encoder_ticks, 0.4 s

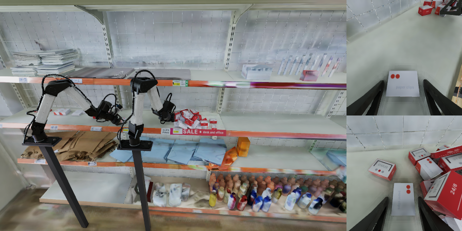R joints -39 103 31 30 -24 -22, 339 -494 22, 78 -10 -61, -11 -99 2, 58. L joints -59 123 60 28 -7 -5, 288 -126 20, 53 -62 -58, -76 -65 0, 76. Camera -758 -599 666, 87 6 -49, 7 -100 0
1606,3223,2395,2395,1771,1796,58,1379,3449,2726,2364,1963,1987,76

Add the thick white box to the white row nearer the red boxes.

1606,3228,2392,2389,1772,1792,54,1379,3450,2727,2363,1962,1987,73
